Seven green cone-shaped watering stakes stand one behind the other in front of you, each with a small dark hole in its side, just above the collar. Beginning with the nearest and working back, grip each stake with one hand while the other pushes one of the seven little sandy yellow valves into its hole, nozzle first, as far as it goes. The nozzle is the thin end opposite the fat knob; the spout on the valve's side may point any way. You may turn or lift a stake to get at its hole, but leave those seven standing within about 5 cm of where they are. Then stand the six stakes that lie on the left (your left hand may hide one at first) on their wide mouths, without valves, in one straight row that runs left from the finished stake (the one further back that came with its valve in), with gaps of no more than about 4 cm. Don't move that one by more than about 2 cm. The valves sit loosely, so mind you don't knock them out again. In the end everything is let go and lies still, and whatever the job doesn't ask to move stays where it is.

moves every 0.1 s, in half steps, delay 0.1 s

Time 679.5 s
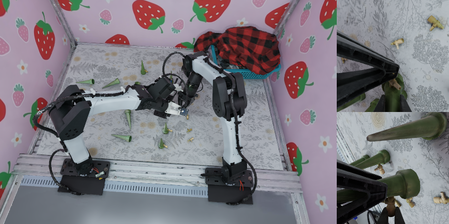C560 R519698363466577446546564562007 L509697365548583528470545416016

R506498500 L506494502
R506498502 L506494502
R506498500 L506494502
R506498500 L506494502
R504498502 L504496502
R504498502 L504496502
L504496502
L502496502
L502496502
L502496502
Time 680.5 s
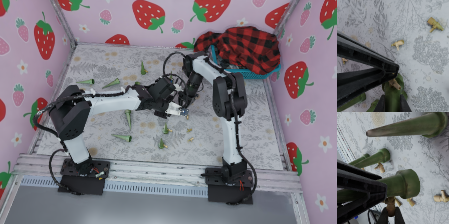C560 R520698363466577446547564561007 L510697365548583528470546416016

hold
hold
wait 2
R500500500500500502514
R500500498
R502500498500500502513
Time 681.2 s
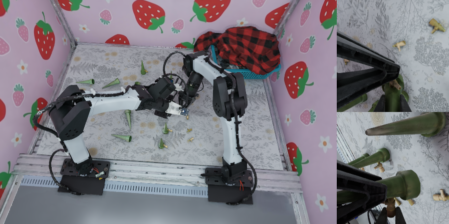C560 R520698363466577446547563562014 L511696366550582529471547417016

R502496496 L490508497
R508486500504500504500 L490508495
R512476505510500505500 L490508495496498504490
R521466515518498507500 L490508495
R530456526529498508500 L490508495
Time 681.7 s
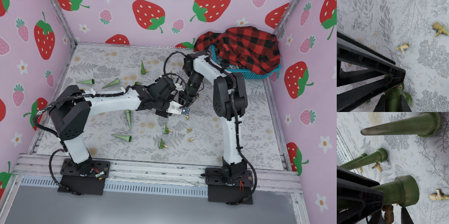C560 R521698364466578448546562563022 L512695366551581530472548417016

R536456538532496504500 L484508493496498506490
R537462546534494500500 L478508493494498508490
R533476554534492496500 L467510490491496511490
R532484560532492494500 L461512488487496515490
R530492562534492492500 L453516489481494519490
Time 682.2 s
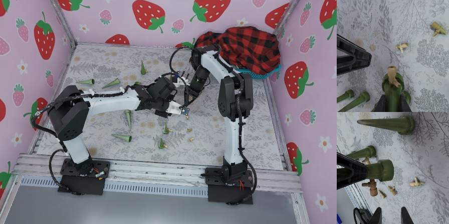C560 R527693372467586460545551573022 L510695365550582529471547416016

R530500566533492490500 L449518489475492524490
R528510564535494488500 L441522489472490528490
R526514569539494490500 L435530488468488532490
R522514571543496489500 L431544482464488536490
R522512571547496489500 L429558480460488540490
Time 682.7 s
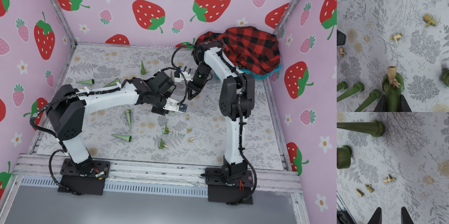C560 R532695382475593475544535583022 L505691365542588522471536411016

R520506571549496489500 L431572480456488543490
R518496575553498489500 L433578478455488545490
R517488579554498491500 L436578476456488543490
R515486579552500491500 L440576474458490541490
R511488581542500494500 L448576473466492534490
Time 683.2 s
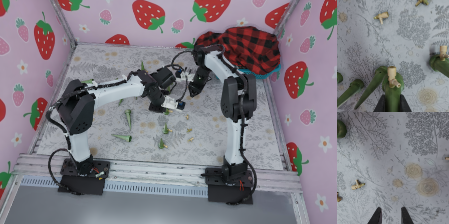C560 R535700390482598491544516588022 L500697365527596509473517405016

R509490580534500496500 L455578477472494528490
R509494582526500498500 L461574478479496521490
R509504586520500501500 L465572480481496519490
R509516580514500501500 L465564480483496517490
R508518572512500501500 L465560480483498517490
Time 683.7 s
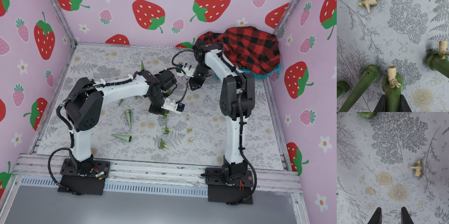C560 R537702401485599503544504590022 L498703364521598503474509404016

R504514560510500501500 L463554480485498517490
R503510552510500501500 L463550480485498517490
R502512540510500501500 L463552480485498517490
R502514530508500500500 L463550480485498517490
R502514526510502501500 L467544482487498517490
